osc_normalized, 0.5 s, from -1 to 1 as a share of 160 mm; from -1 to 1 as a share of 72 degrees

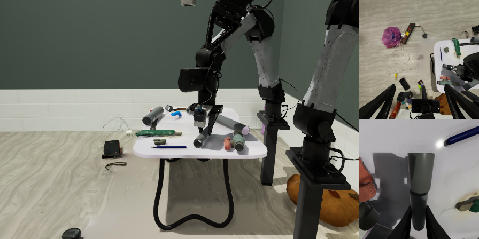R 276 9 28, 1 1 -100, 97 -24 1, 27. L 275 275 315, 47 1 -88, 1 -100 -1, 95. Camera 294 938 319, 7 -96 -26, -100 -8 0

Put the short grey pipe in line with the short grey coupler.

[0.007, 0.004, 0.006, 0.002, -0.004, -0.001, -0.21, 0.000, 0.000, 0.000, 0.000, 0.000, 0.000, -1.00]
